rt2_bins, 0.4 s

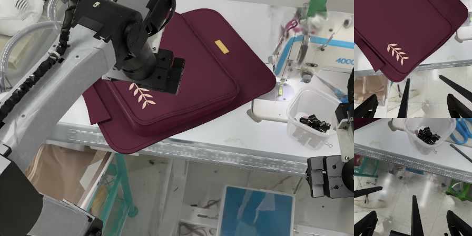R 175 -185 163, 47 12 -88, 25 -97 0, 93. L 276 166 231, 43 -5 -90, -9 -100 1, 93. Camera -211 28 821, 57 10 -82, 17 -99 0

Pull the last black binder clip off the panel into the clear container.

0 128 128 128 128 128 128 2 127 128 128 128 128 128 0
